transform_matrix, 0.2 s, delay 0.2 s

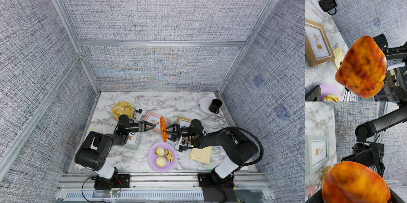R 221 -9 178, -8 100 0, -4 0 100, 79. L 268 64 186, 9 -100 -3, -43 -7 90, 94. Camera -125 71 886, 65 -1 -76, -1 -100 0
right matrix: -0.996 -0.039 -0.078 0.221 -0.078 -0.003 0.997 -0.009 -0.039 0.999 0.000 0.178; gripper: 0.079
left matrix: 0.900 -0.427 0.088 0.268 0.066 -0.066 -0.996 0.064 0.431 0.902 -0.031 0.186; gripper: 0.094

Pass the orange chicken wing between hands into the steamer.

right matrix: -0.995 -0.047 -0.089 0.219 -0.089 -0.003 0.996 -0.007 -0.047 0.999 -0.001 0.175; gripper: 0.076
left matrix: 0.872 -0.482 0.088 0.268 0.073 -0.050 -0.996 0.066 0.484 0.875 -0.008 0.196; gripper: 0.095
